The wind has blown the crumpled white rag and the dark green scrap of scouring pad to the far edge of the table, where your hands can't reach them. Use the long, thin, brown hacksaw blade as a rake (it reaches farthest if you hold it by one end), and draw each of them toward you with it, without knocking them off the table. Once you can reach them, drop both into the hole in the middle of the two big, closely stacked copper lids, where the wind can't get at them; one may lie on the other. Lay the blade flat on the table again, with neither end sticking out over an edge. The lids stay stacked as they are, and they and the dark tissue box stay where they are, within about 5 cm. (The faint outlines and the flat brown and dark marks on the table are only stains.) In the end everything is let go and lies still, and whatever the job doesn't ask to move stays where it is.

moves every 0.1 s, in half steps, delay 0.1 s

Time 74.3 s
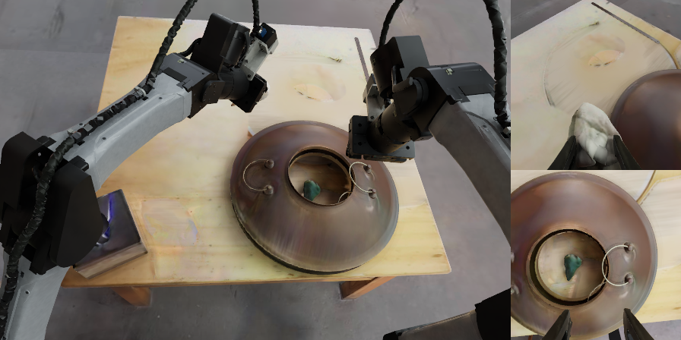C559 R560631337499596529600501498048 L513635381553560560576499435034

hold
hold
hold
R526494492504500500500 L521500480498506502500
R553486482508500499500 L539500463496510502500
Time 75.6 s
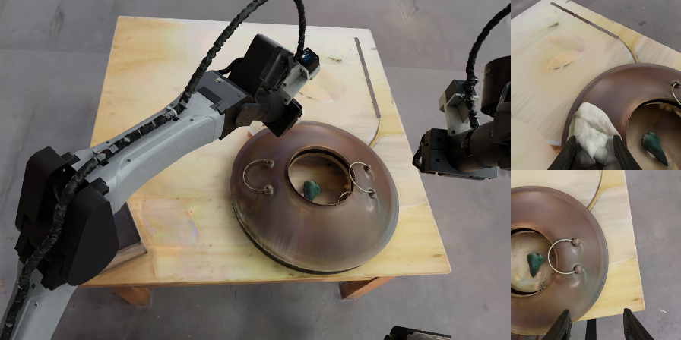C559 R591621327503590543600500493048 L535634363561562549563498423034

R567490477512488499500 L551510434491514509500
R565488477512486501500 L550518436489512509500
R537496487508486501500 L550544436487510511500
R510502497504486502500 L550564436485508515500
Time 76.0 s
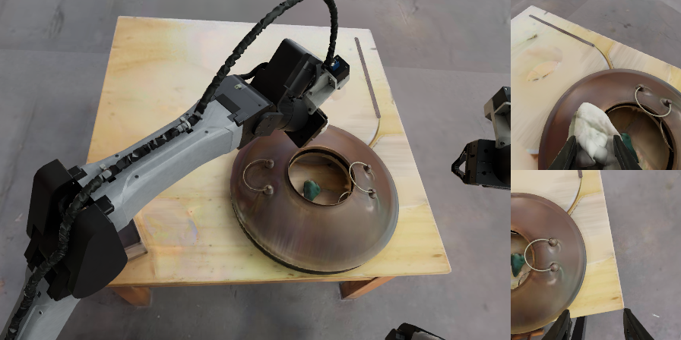C559 R602619323503588547600500493048 L544628353566561544557498418034

R488504507502486502500 L548580440485506515500
R486504507502490502500 L546592447485504517500
R488504505502494504500 L529608462483500519500
R490504505 L514618477483498521500
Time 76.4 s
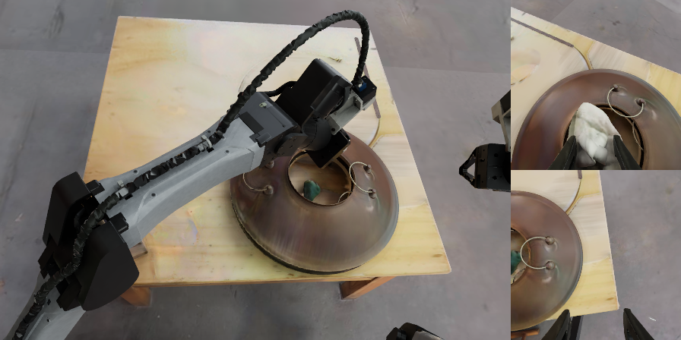C559 R602619323502588548600500497048 L552631345566563541553498416034

R492506505 L501626490483496521500
R494506502 L496628496483496521500
R496506502 L492634497484496523500
R498504502 L490640497482496523500
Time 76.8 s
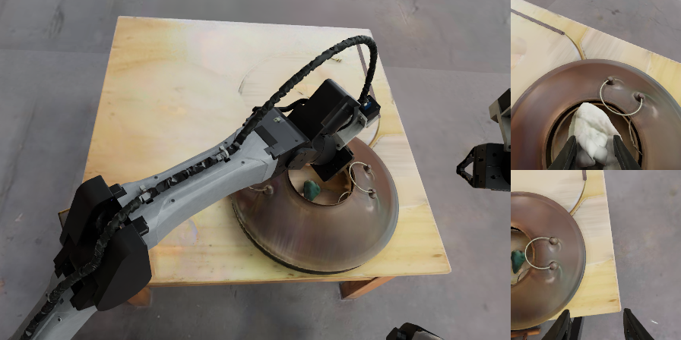C559 R601619323500588548600501499048 L553641344563567539554498416034

L490628495483498521500
L490614495485498517500
L490596495489498513500
L489590493491498511500
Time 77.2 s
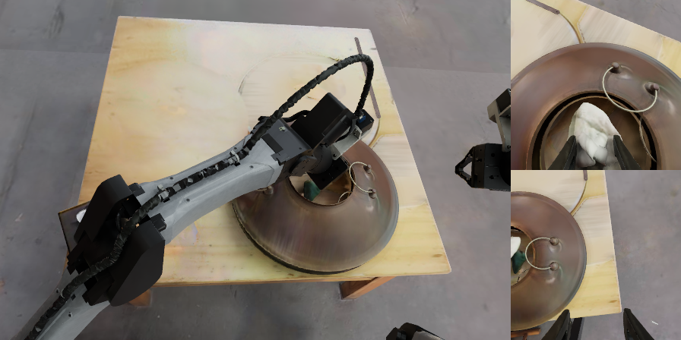C559 R601619324500588548600501499048 L553649344560571537555498416034

L489582493491498511521
L489570493491498511521
L492558497493498509512
L492560495493498511500
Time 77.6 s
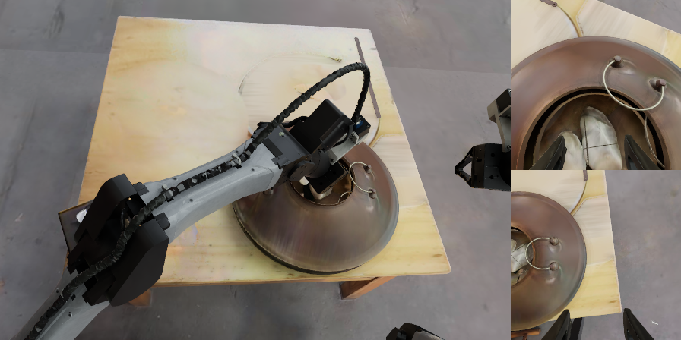C559 R601619324500588548600501499048 L553652344560571537555498416053

L490560495491498511500
L489560493491498511500
L485530491492498507500
L483492487498500502500
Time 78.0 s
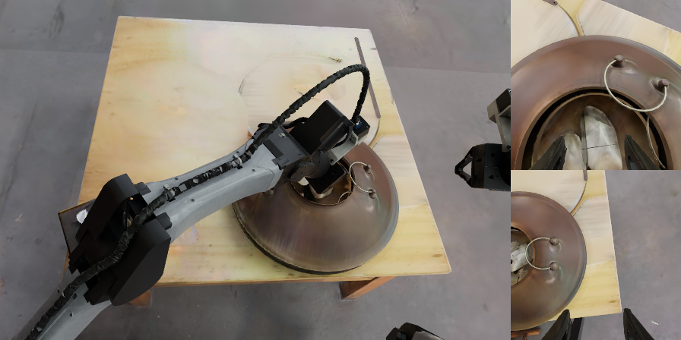C559 R601619324500588548600501499048 L552656344557574535555497417053

L485456489502500496500
L483412487507500489500
L481368485511498483500
L481348485515498479500
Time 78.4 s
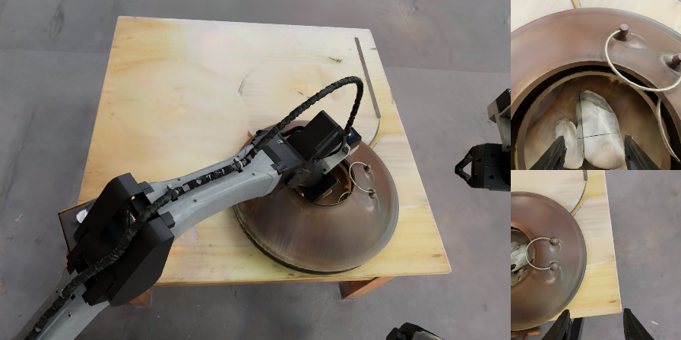C559 R601619324500588548600501499048 L549657341556576534555496417053

L468356478513496481500
L452384467509494487500
L437410458504490496500
L452430469504492496500
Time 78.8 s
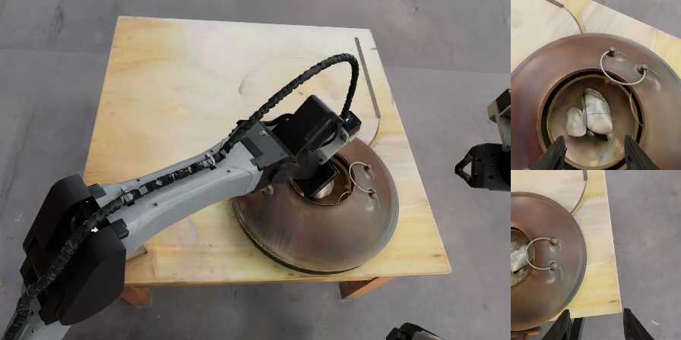C559 R601619324500588548600501499048 L543642337558572538557497418053

L450430469504492496500
L439432462502490498500
L433430455502490498500
L443430464502492498500
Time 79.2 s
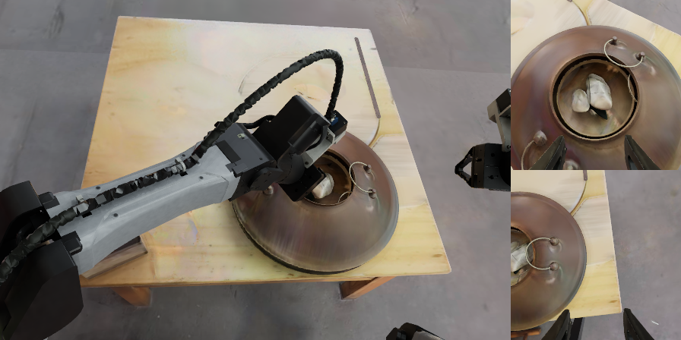C559 R601619324500588548600501499048 L534637332556572540561497421053

L452432467504492496500
L456448469502494498500
L456460467500494502500
L460460471
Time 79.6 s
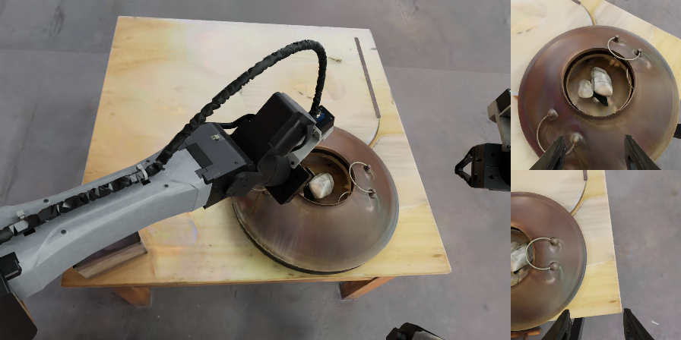C559 R601619324500588548600501499048 L528631328555572543564497423053

L466460472500496500500
L468462474
L472464476
L474466476500498500500
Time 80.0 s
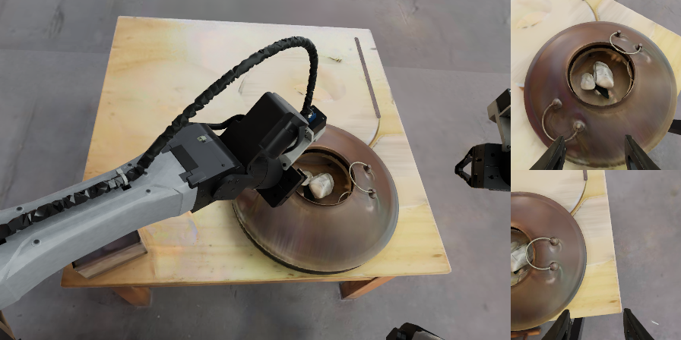C559 R601619324500588548600501499048 L525629326554572543565497424053

L472468476
L472468476502496500500
L476468478
L483470483
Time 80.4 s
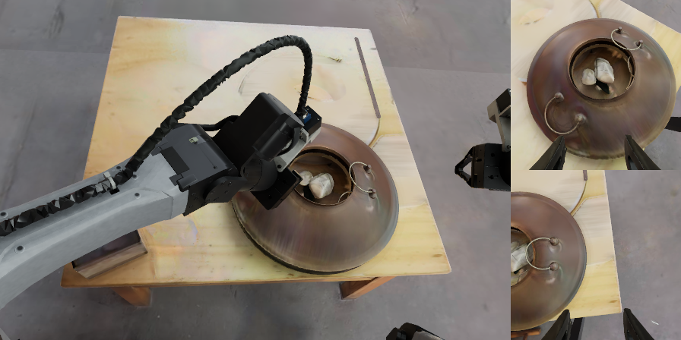C559 R601619324500588548600501499048 L523628325553573544566497425053

L487472487
L487474487
L487474487
L487474487
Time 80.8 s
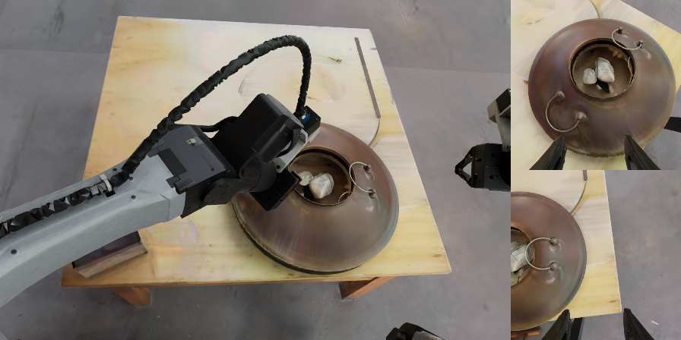C559 R601619324500588548600501499048 L523627325552573544567497426053

L489476489
L493484492
L498496496
L500506498
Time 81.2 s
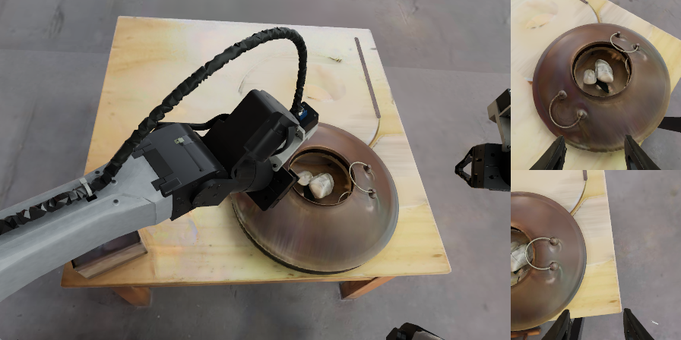C559 R601619324500588548600501499048 L521623323554571545567497425053

L500508500
L500506502
L502506502
L502504502
